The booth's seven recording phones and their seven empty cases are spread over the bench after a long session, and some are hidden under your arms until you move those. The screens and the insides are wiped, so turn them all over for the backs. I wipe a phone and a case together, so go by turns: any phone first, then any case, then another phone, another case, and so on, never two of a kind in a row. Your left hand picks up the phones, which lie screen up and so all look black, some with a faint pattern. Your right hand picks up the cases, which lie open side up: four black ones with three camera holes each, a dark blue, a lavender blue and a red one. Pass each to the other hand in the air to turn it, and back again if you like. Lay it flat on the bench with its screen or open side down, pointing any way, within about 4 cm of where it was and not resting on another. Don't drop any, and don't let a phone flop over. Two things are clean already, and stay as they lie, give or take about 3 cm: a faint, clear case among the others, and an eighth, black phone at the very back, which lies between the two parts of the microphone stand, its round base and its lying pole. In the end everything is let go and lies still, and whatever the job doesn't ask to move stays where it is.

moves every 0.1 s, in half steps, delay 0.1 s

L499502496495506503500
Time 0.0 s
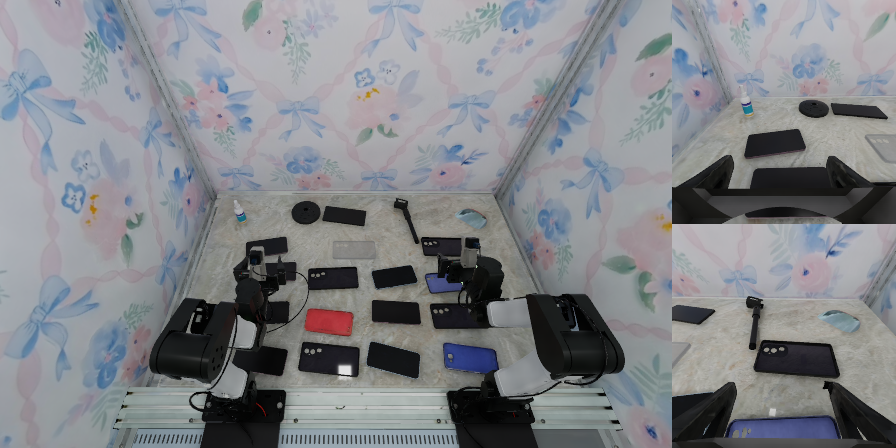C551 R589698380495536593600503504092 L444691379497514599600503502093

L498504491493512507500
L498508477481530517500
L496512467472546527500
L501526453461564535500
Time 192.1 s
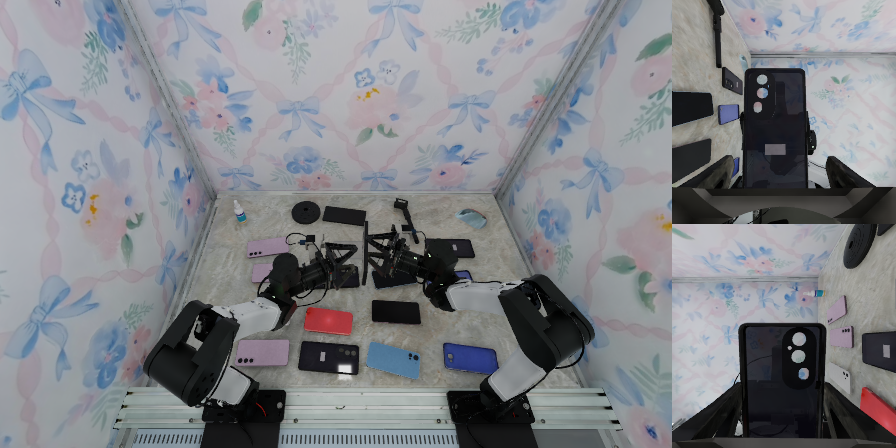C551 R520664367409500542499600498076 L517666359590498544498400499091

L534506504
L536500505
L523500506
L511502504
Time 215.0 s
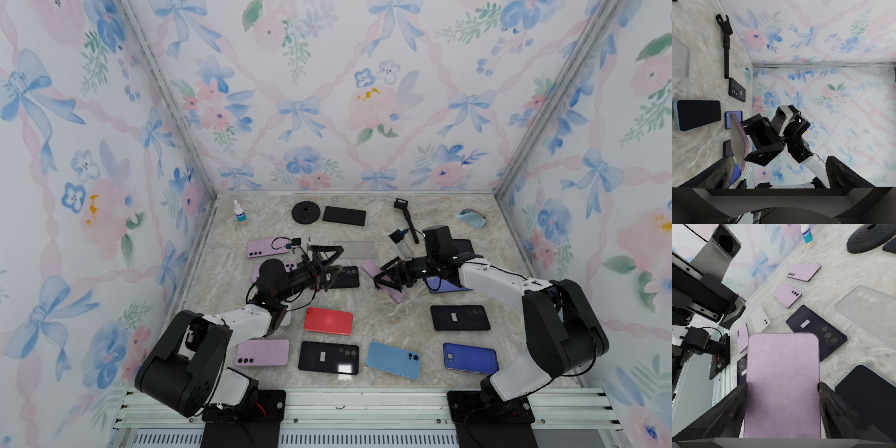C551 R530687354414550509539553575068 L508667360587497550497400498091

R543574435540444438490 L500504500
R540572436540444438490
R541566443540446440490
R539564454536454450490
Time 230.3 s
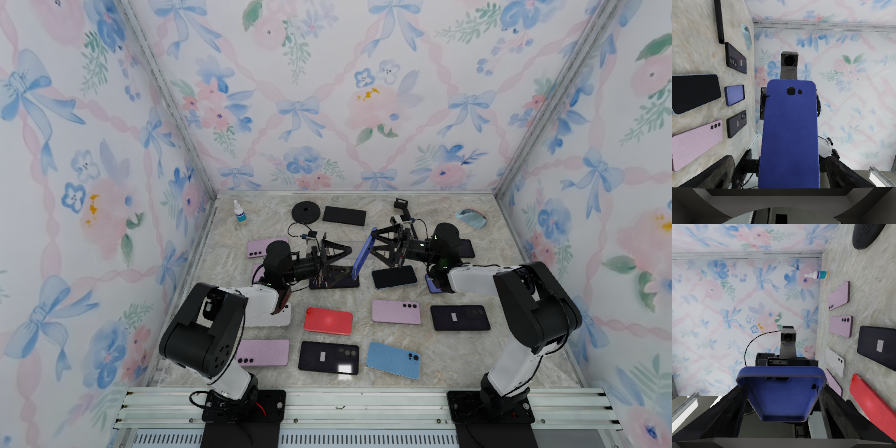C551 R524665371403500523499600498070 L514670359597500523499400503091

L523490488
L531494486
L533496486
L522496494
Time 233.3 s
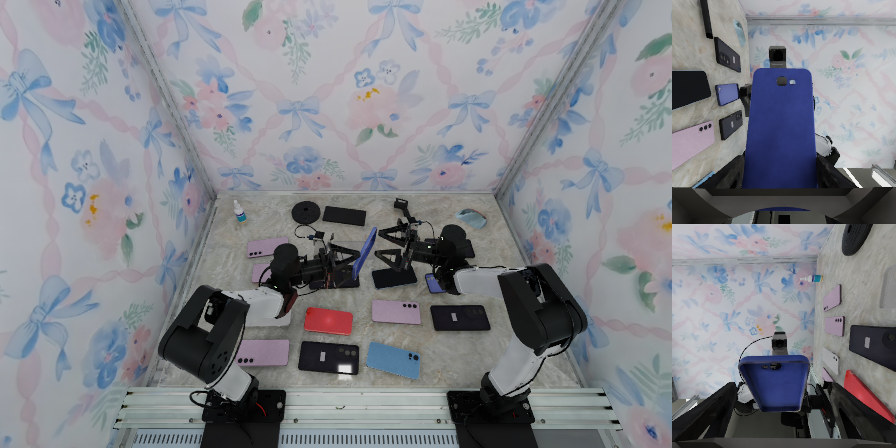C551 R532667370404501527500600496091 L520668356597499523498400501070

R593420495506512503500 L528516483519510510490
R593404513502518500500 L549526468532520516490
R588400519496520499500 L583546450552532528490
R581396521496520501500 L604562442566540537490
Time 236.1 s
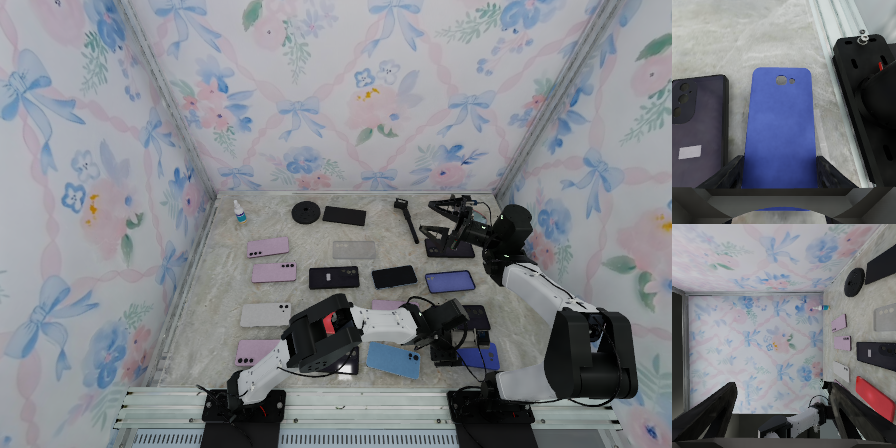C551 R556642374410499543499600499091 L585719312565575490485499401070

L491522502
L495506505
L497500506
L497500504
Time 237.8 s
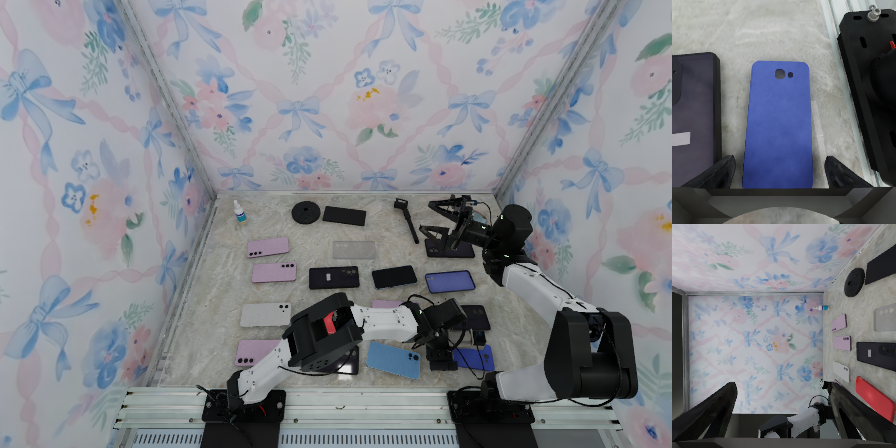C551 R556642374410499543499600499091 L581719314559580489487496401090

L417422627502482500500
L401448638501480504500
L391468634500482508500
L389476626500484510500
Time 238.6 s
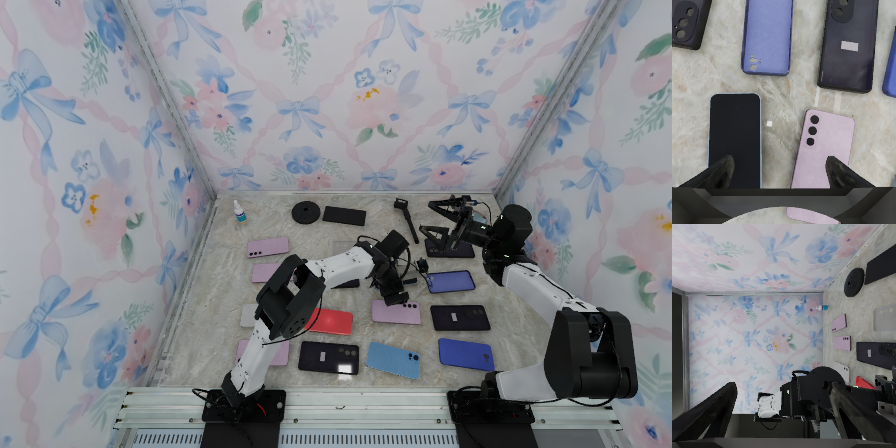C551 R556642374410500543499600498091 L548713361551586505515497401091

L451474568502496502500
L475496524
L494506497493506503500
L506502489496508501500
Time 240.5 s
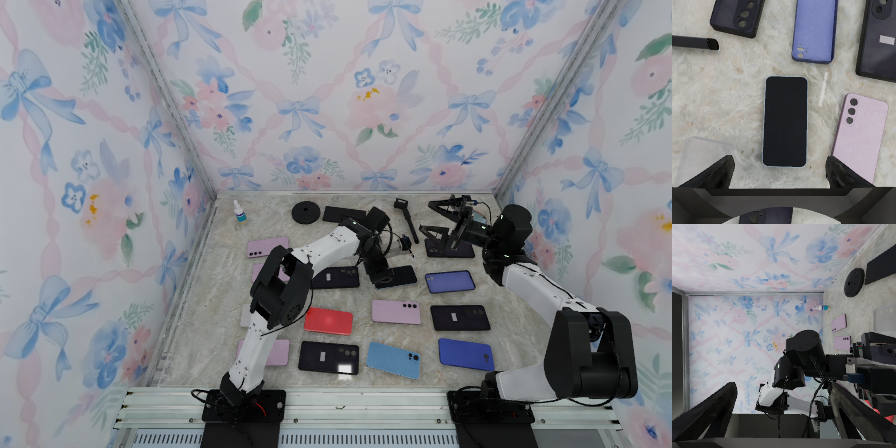C551 R556642374410499543499600499091 L540709373549587507518498402091

L529572497500504500500
L523574498
L516564501
L507546503
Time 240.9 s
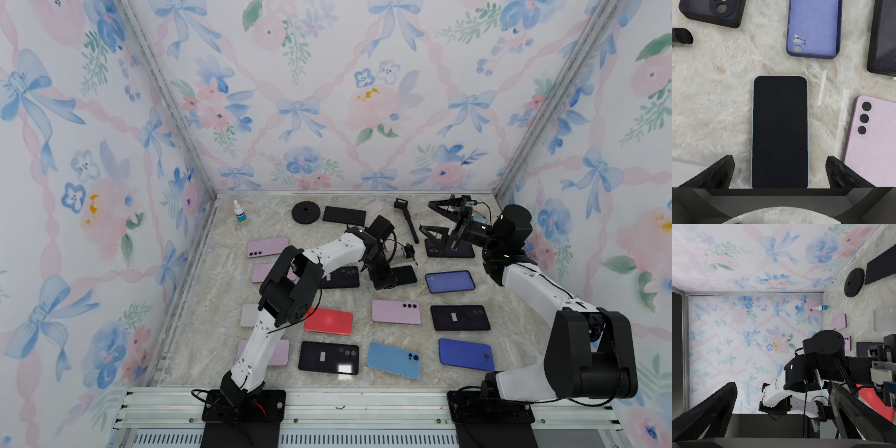C551 R556642374410499543499600499091 L543718372549587505516497401091

L505534507
L501524506
L499518504
L500514502
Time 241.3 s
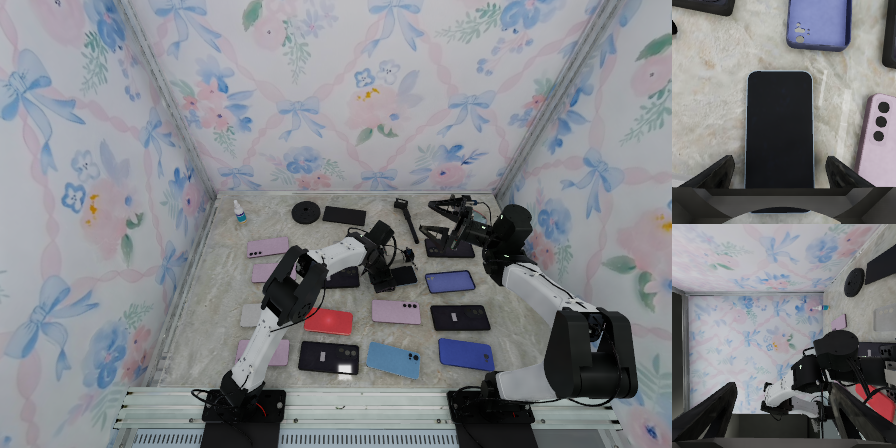C551 R556642374410499543499600499091 L544722372550587506515498401091

L498512502
L496512499
L496512499
L496508499
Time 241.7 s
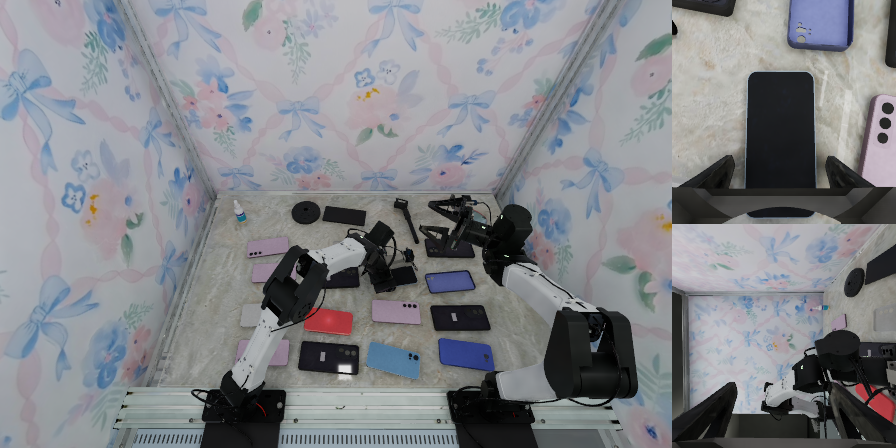C551 R556642374410499543499600499091 L544723372550586506515498401091

L498504502
hold
hold
hold
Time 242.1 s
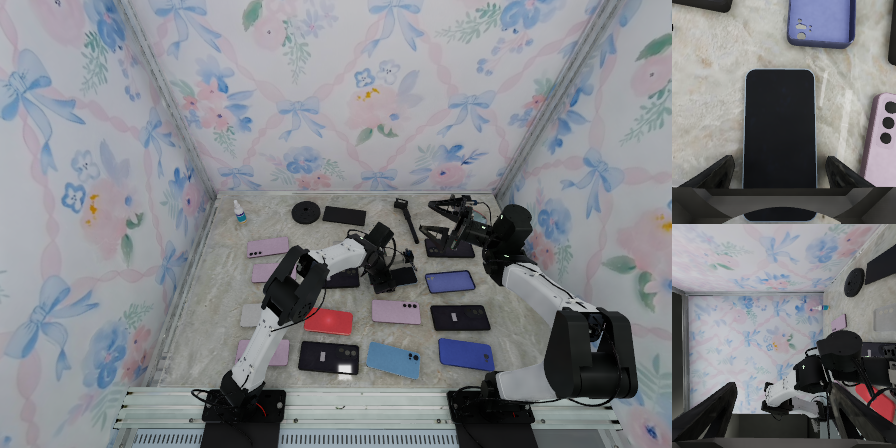C551 R556642374410499543499600499091 L544724372550586506515498401091

L498500502500498500460
L498500502500498502460
L496502499500500502460
L496500499500500502460
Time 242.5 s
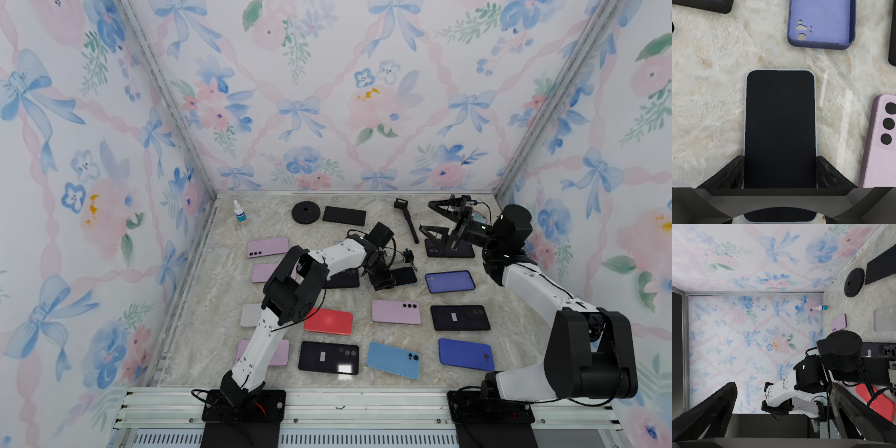C551 R556642374410499543499600499091 L545724372550586506515498401069

L496500499500500502460
L498500500500500502460
L498486500
L498470500
L496432499
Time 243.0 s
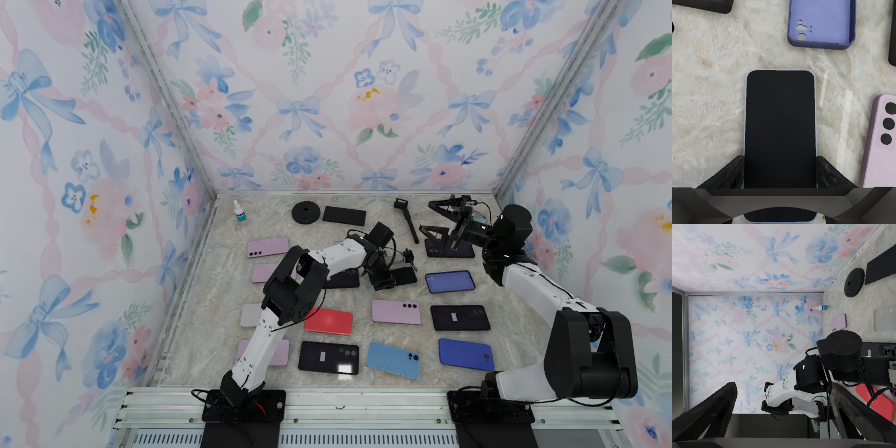C551 R556642374410499543499600499091 L544724372550586506515498401069

L496394499498498500490
L494370499492490486490
L494352499489480471490
L489350492477466449490
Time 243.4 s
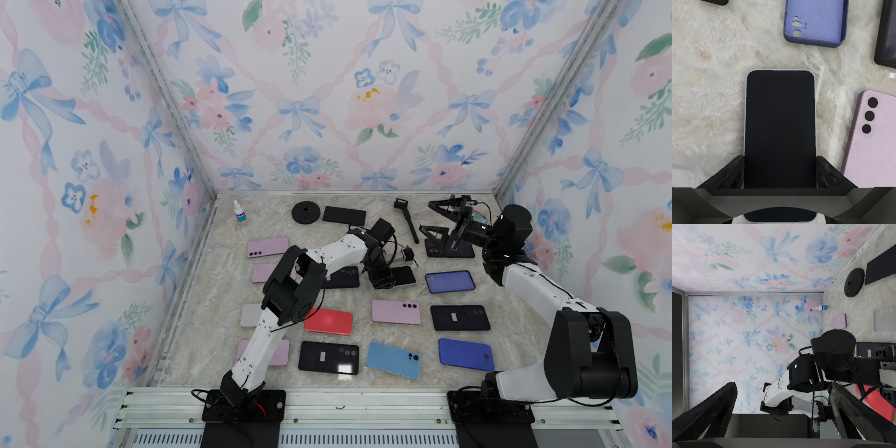C551 R556642374410499543499600499091 L542719370546589502518493402069

L482352488466456433490
L480364488456448420490
L489366492455444414490
R491510492 L499360494456444408490
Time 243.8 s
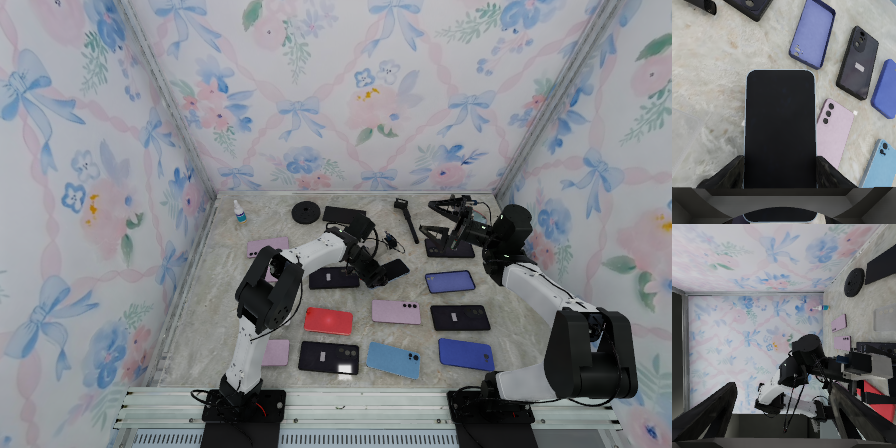C551 R556642374410499543499600499091 L535709365563578499539467414069

R481522484500502500500 L505348495459444405490
R452556461500506502500 L506336501464444402490
R428588438498510502500 L501328506466444400490
R412598424500514502500 L494324509468442400490
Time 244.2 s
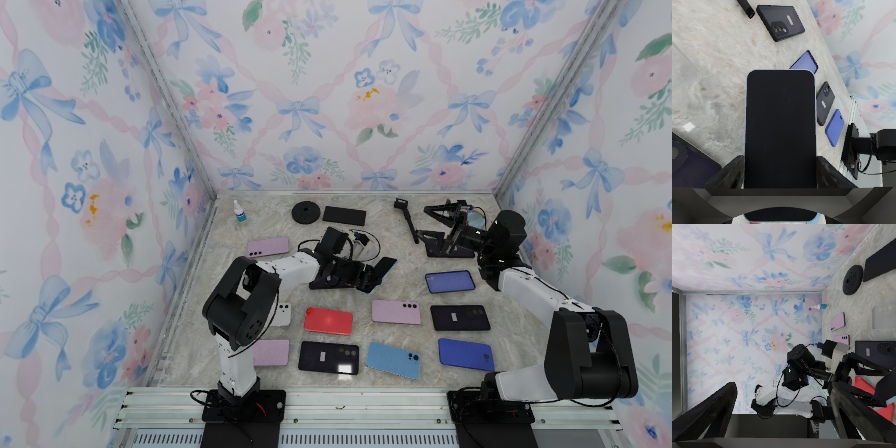C551 R552648371410500543499600497091 L530702360583555507550431447069

R416586427508518501500 L490322510469442403490
R440556450512522502500 L484320509471442403490
R463534471514522503500 L477316512473440403490
R491506496516522503500 L477324514482444413490
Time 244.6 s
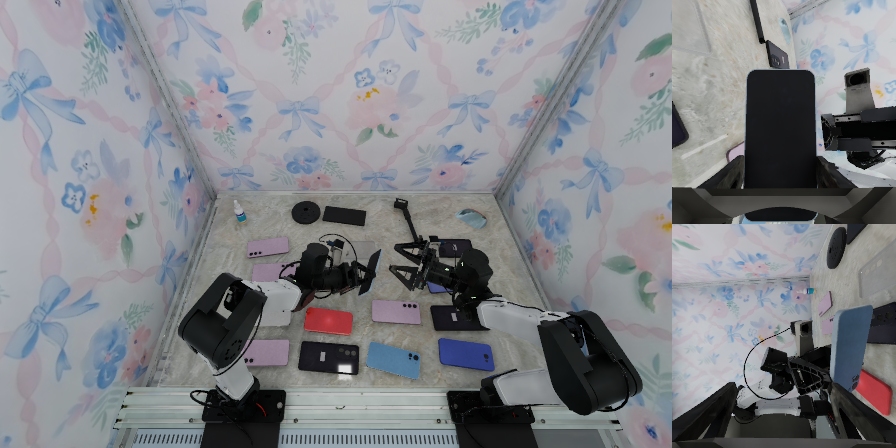C551 R536665357410503544500600493091 L527692357592531526535407486069

R503500505512516502500 L479334514488450422490
R507502505506512501500 L489352514504464438490
R504506501502508500500 L491372515511476453490
R503512496 L493392515519484465490
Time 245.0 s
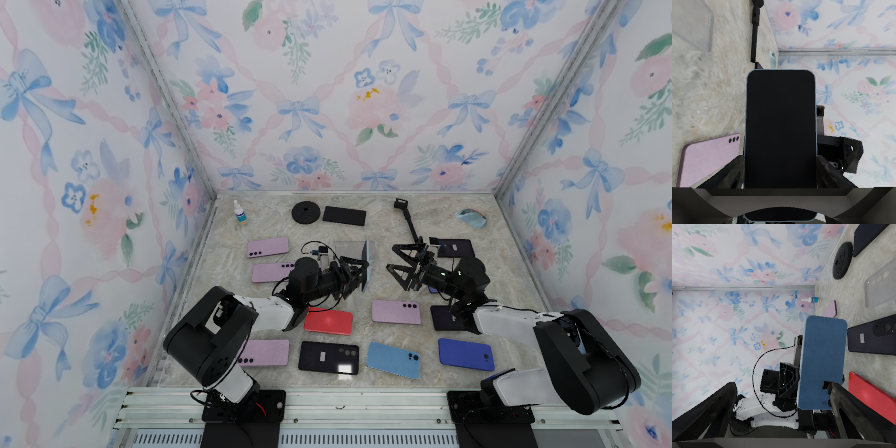C551 R536664358413499550498600499091 L524682358588514545512401509069

R501514494 L494404511523490474490
R501512494 L497408506526494479490
R501506496 L500410502526496480490
L500412500528498481490
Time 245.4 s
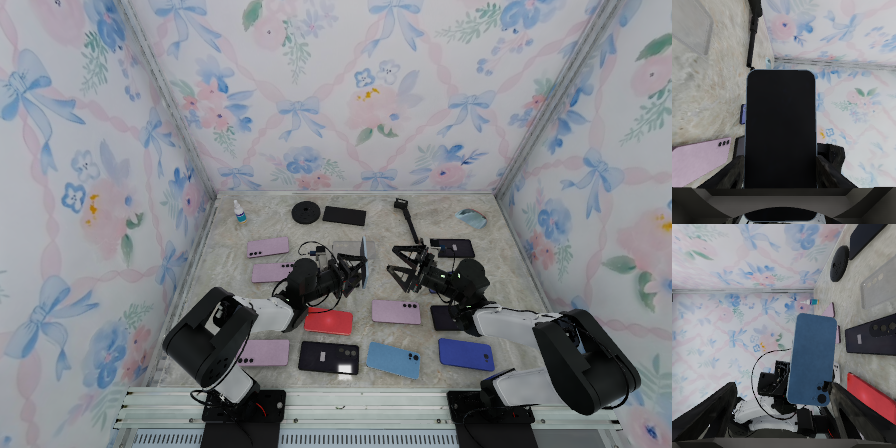C551 R536665357414499552498600498091 L523679360586511549506401512069

L500420500526500482490
L502438500521500486490
L502462502514500490490
L502476502509500494490
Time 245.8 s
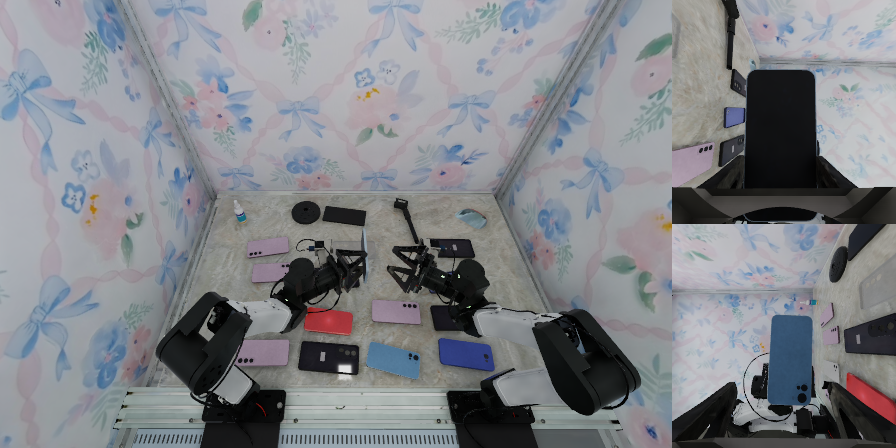C551 R536665357414500552498600498091 L523671360587502550500400503069

L502486502505500497490
L502492502
hold
hold
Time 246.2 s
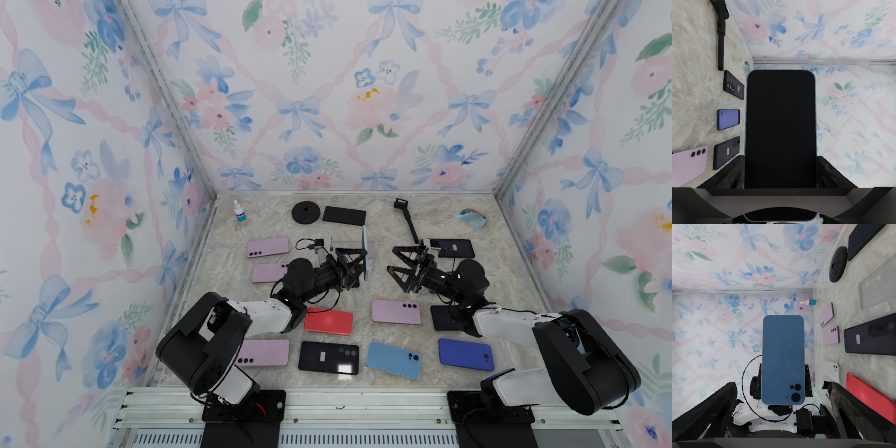C551 R536665357414500552499600498091 L523668360587498550498400500069

hold
hold
hold
L500504500
L500506500
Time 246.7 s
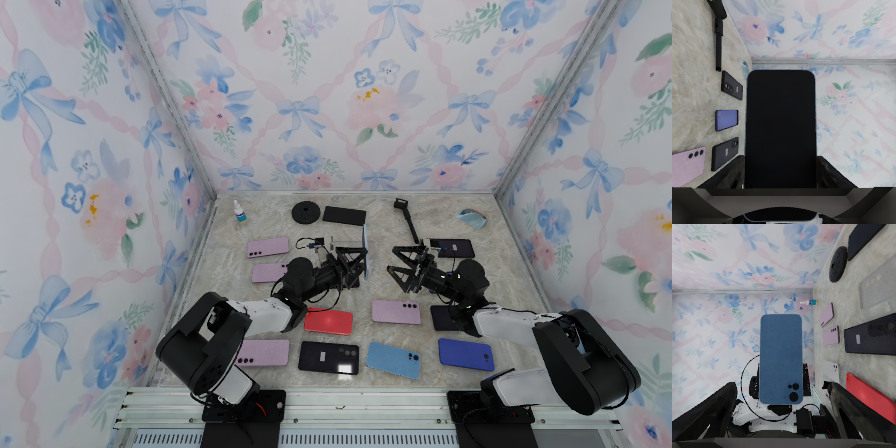C551 R536665357414499552498600499091 L523667361587498550498400500069

L500506500
R489498506 L500506500
R479498514 L500504500
R457498533500498500500
R441494554
R443490556
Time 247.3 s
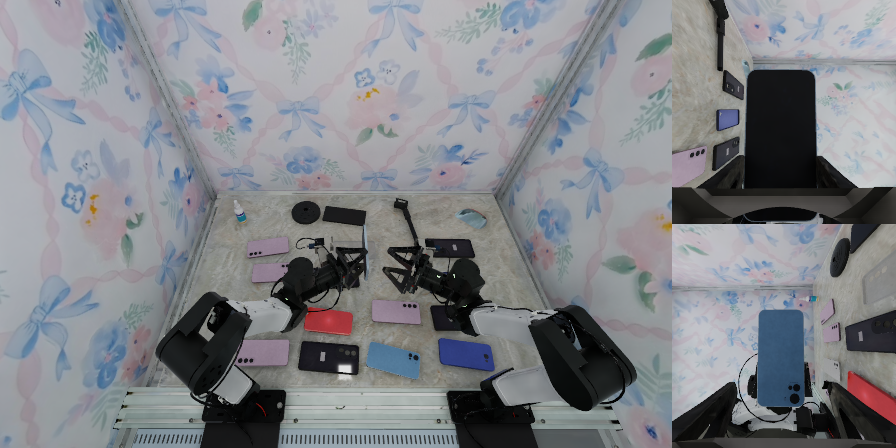C551 R532666358413500549499600498091 L523668361587499550498400501069

R456490549
R477494534
R491498527
R496498522
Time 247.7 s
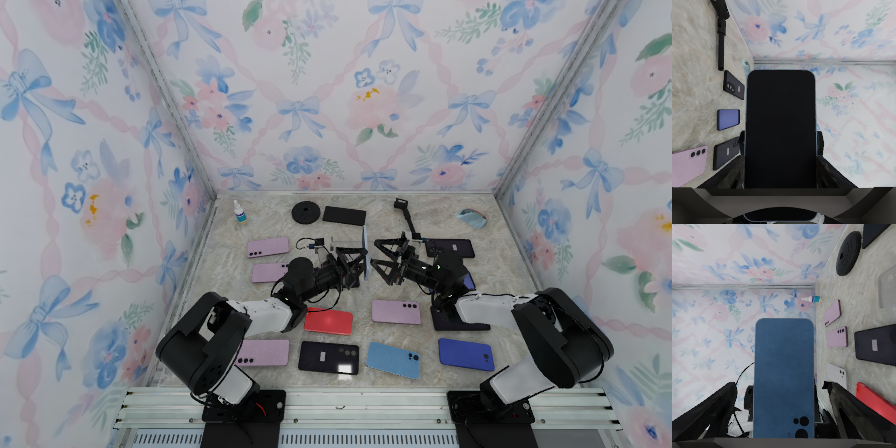C551 R525665363413500549499600498091 L523668361587499550498400501069

R498498520
R497498518
R497500518
R488500520
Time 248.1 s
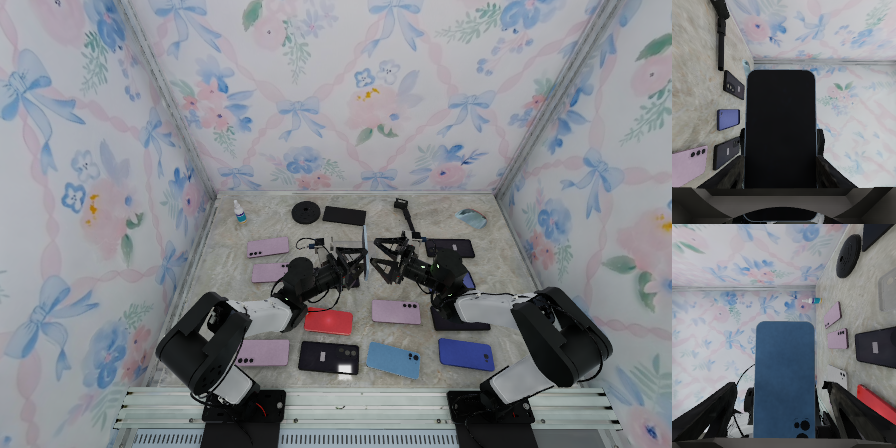C551 R525665364413499550499600499091 L523668361587499550498400501069

R480502521
R476500520
R474502518
R484502511
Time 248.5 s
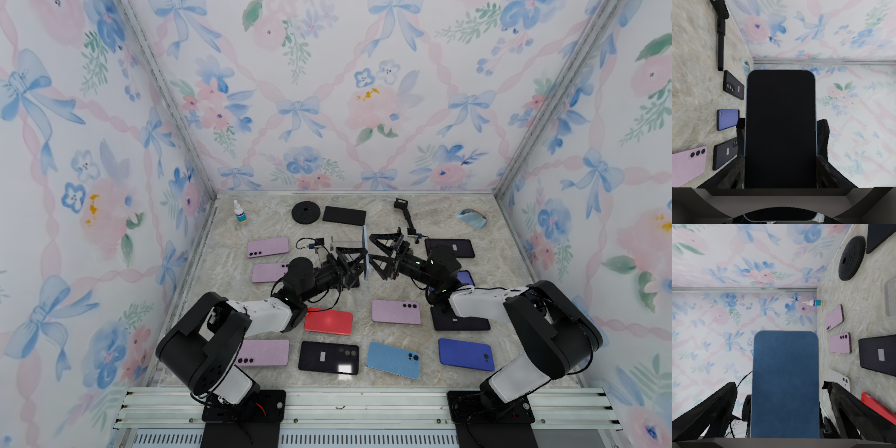C551 R522664367414499550498600499091 L523668361587499550498400501069

R493504507
R499504504
R500506502
R500506502
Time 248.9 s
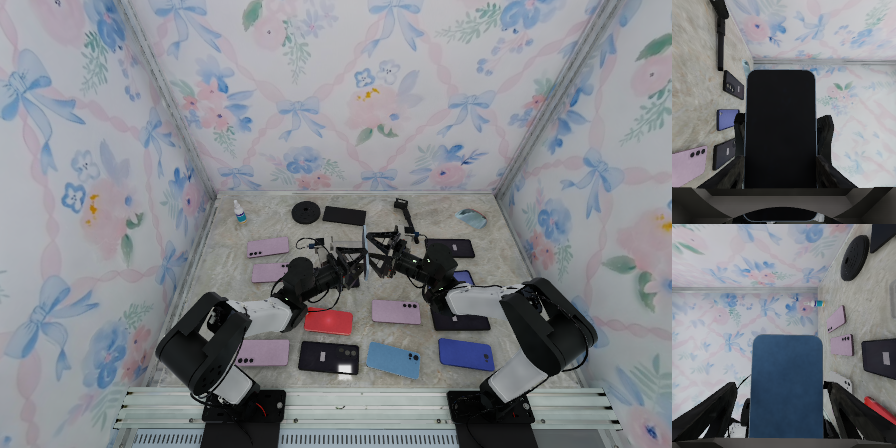C551 R520664368414499551498600499091 L523668361587499550498400501069

R500506502
R500506502
R500504502
R500504502
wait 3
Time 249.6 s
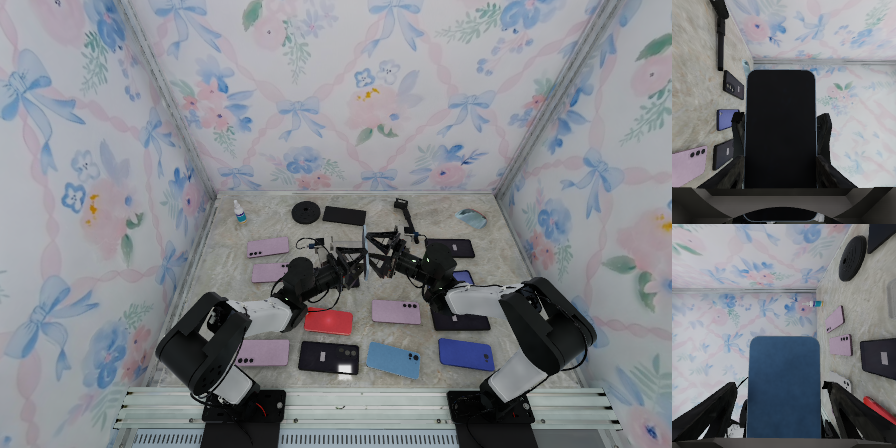C551 R520665368414500551499600499091 L523668361587499550498400501069

hold
hold
R500500500502498500460
R500500500502498500460
R500498498502498500460
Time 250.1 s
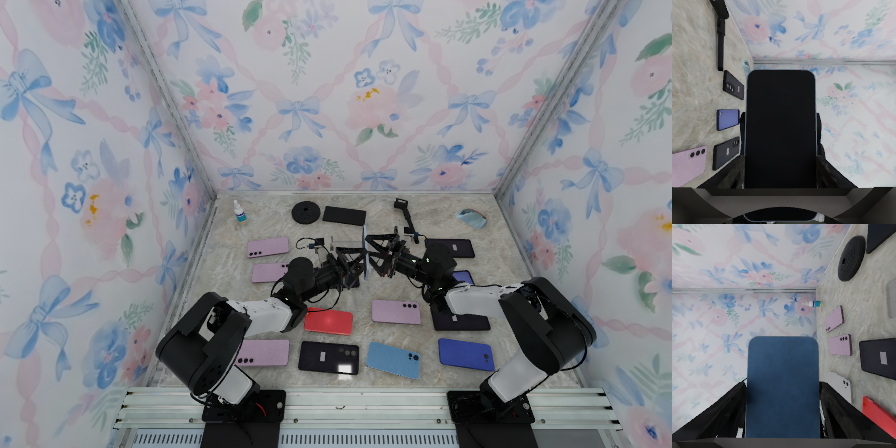C551 R520665368414500551499600498069 L523668361587499550498400501069

R500498498502498500460
R500498498502498500460
R500498498502498500460
L500500500500500500524
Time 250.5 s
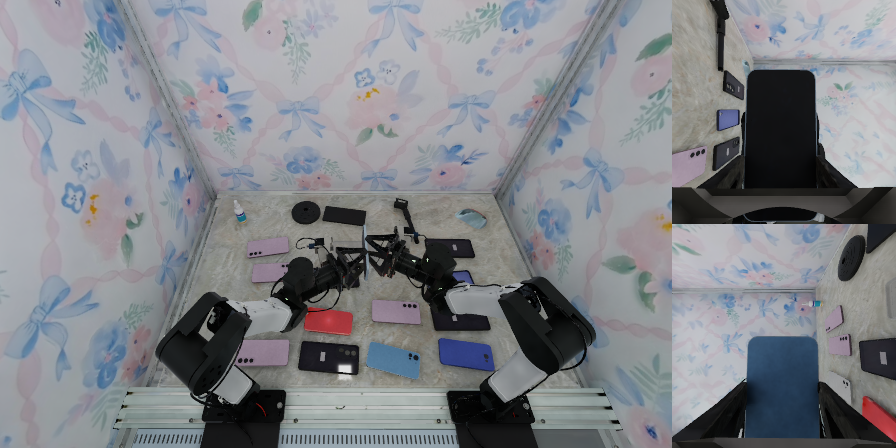C551 R520665368414500551499600498069 L523668361587499550498400501069

L500500500500500500524
R498498498 L492500500500500500521
R500490498 L486514499
R502498502505502495490 L456516498
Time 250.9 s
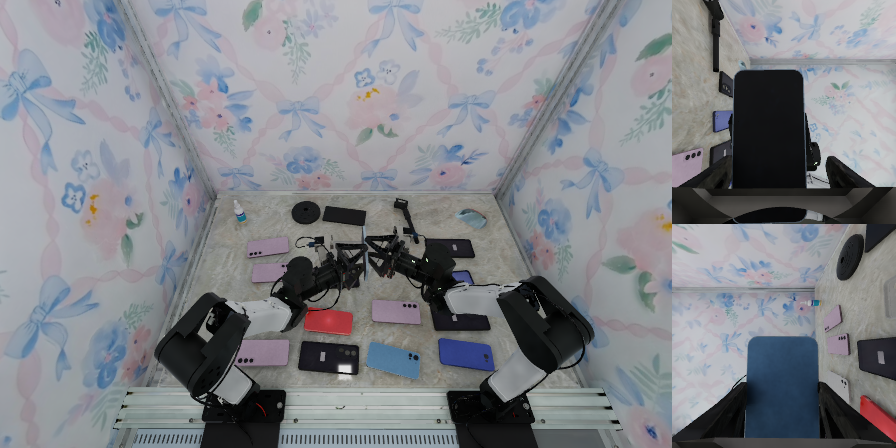C551 R520666368413500550499600498069 L523666361587497550497400499091

R505504507511502486490 L427516496
R513522517521502463490 L411518495
R521538528531504443490 L418520493
R531538530544498427490 L456538484491508506500
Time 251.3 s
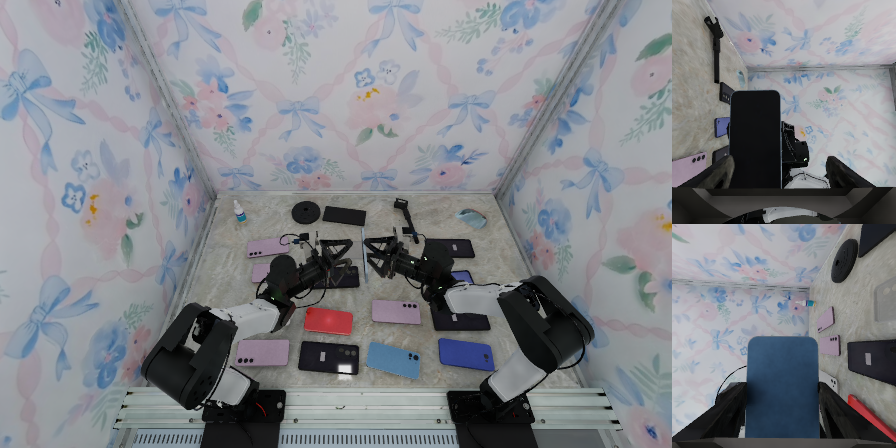C551 R520670369413507549510599503069 L512662363585493553495400495092

R536538523552492418490 L481550482484510507500
R545536509555480413490 L497552483484510507500
R549536497554472410490 L499552486484506507500
R554534484549462412490 L496552489484504507500
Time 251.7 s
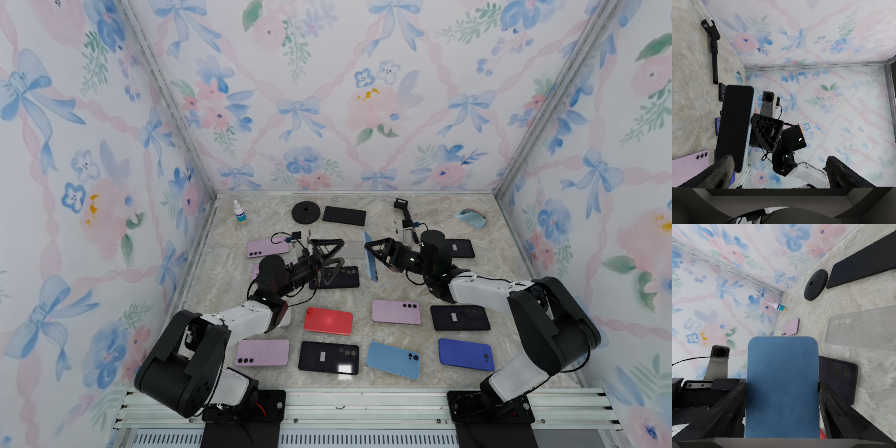C551 R524678372418529549546585525069 L509661362586492550495400493092

R556534472547454413490 L496550491484502507500
R552536471542444416490 L495550493485502505500
R546540472540438420490 L495542495487500506500
R538546483536428425490 L498532500489500504500
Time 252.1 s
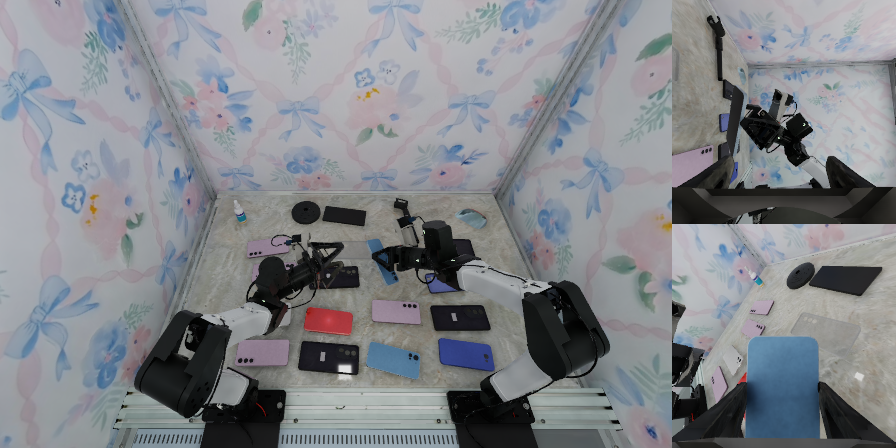C551 R531684371426552542567552554069 L508664360587494550496400496092

R530564491532422427490 L500522502491500502500
R532582492524414429490 L500516502493500503500
R534584484518410434490 L500512502
R537572474517402444490 L500508500
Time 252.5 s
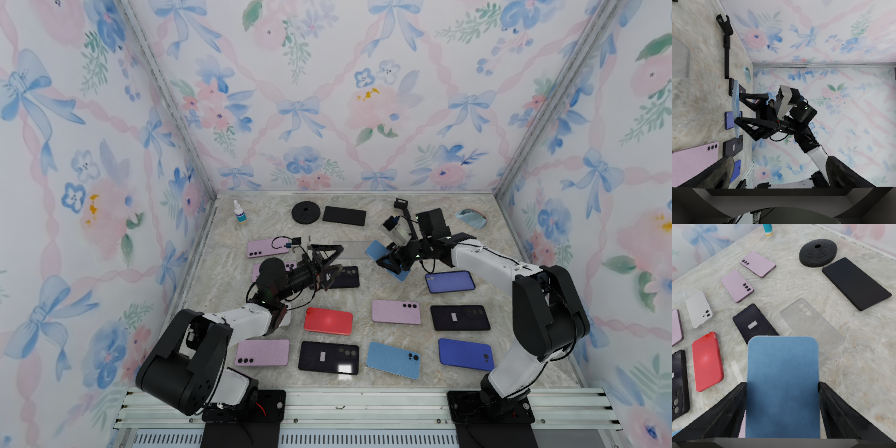C551 R535693374435572524548514587069 L508667360587497550497400499092

R540562469514398450490
R538560460507404461490
R538560452502412470490
R532572447494436478490
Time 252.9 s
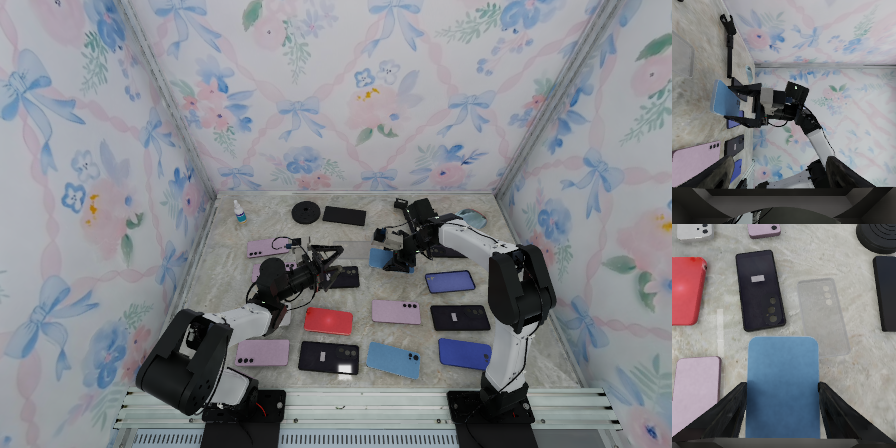C551 R539701375443582508510498599069 L508668360587498550498400500092

R527578452490456486490
R520570459490476490490
R516560466487488493490
R514546468487496495490
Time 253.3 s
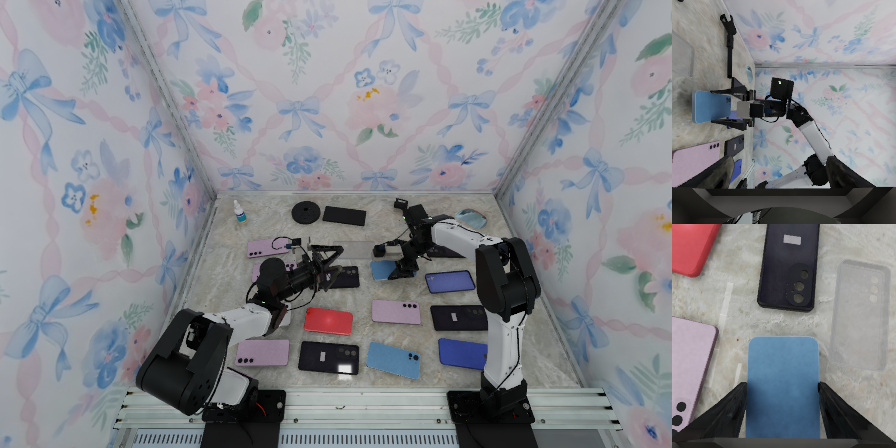C551 R542711373448585497487495599069 L508668360587498550498400500092

R513536472487500495490
R514530470487502495490
R512528470484502497490
R512526470484502497490
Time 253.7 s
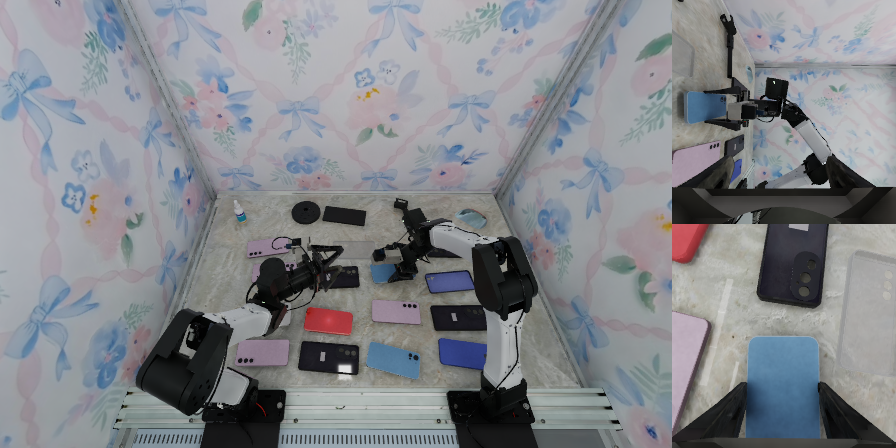C551 R542715373448586497485494599069 L508668360587498550498400500092

R514524468482502497490
R515520466482502497490
R513518466482504497490
R513516466482504497490
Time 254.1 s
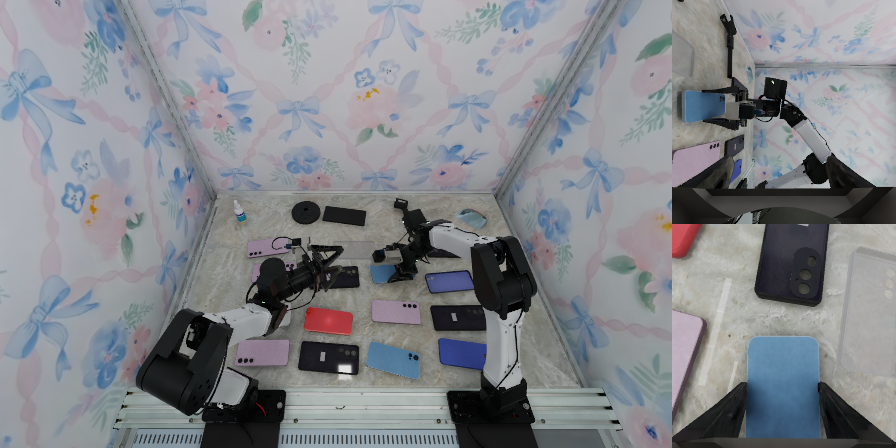C551 R542716373448586498484493599069 L508668360587498550498400500092

R513516464480504496490
R510512469482502497490
R506508477486502497490
R503506482490502498490
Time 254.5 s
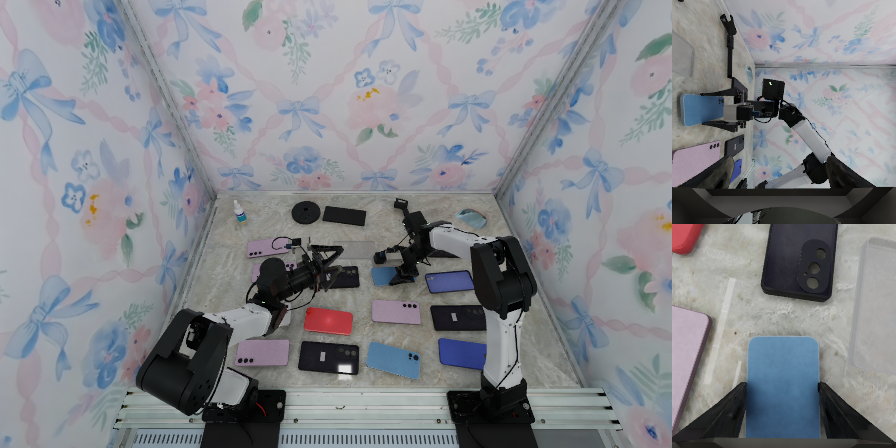C551 R543717371450586494485498599069 L508668360587498550498400500092

R502502490494502499490
R499500494
R499500496
hold
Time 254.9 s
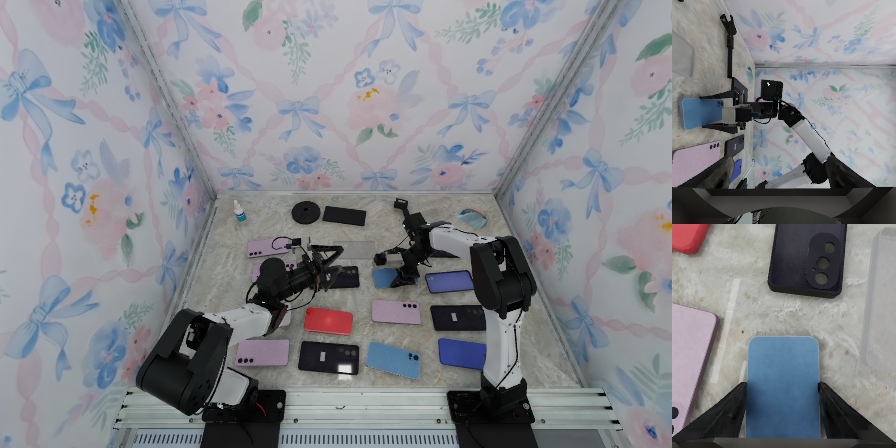C551 R543718369450586492485500599069 L508668360587498550498400500092

hold
hold
R498498500500500500524
R498498500500500500524
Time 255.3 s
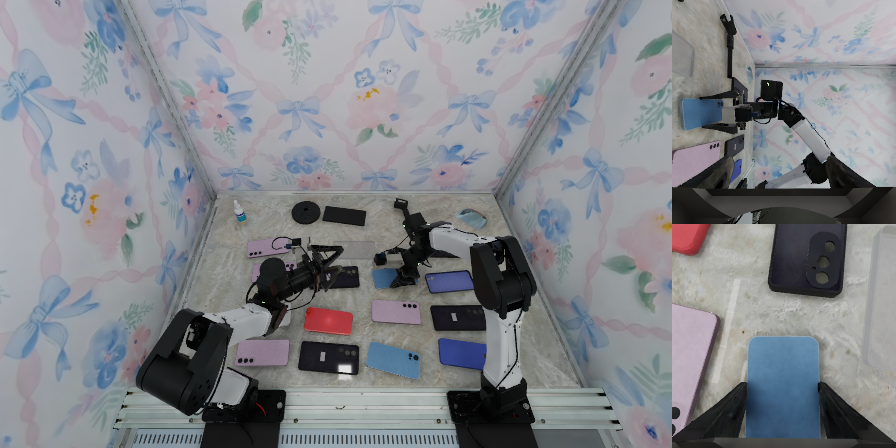C551 R543718369450586492486501599070 L508668360587498550498400500092

R498490500502500500521
R498482500
R502448500
R506414501
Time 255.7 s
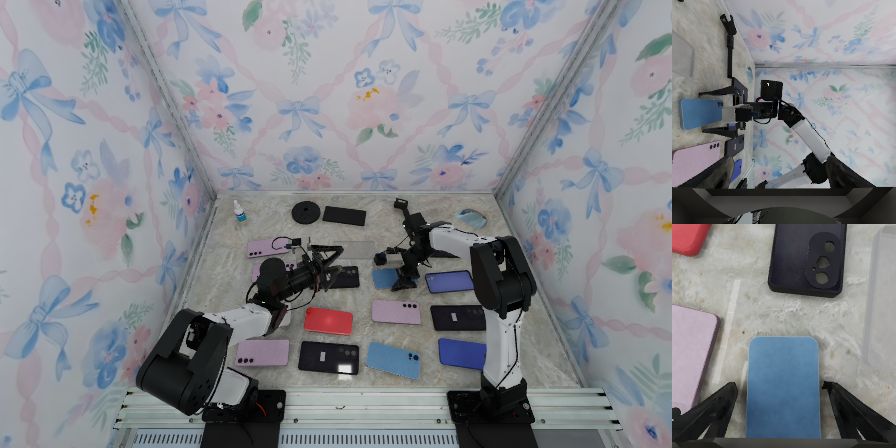C551 R544718369450586491486502599091 L508668360587498550498400500092

R536398505
R564392508508502501500
R618422500508504501500
R654452490
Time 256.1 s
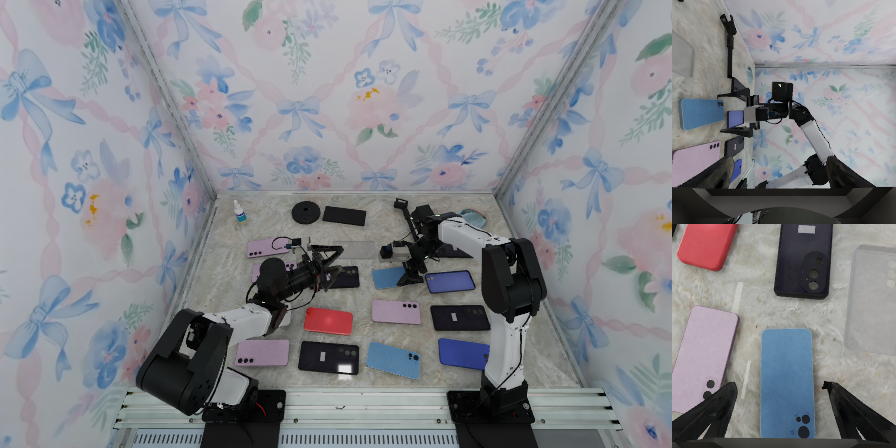C551 R552706369449586493490503599091 L508668360587498550498400500092

R674474482504500499500
R678486473503496496500
R664486470503492496500
R656484470505490497500
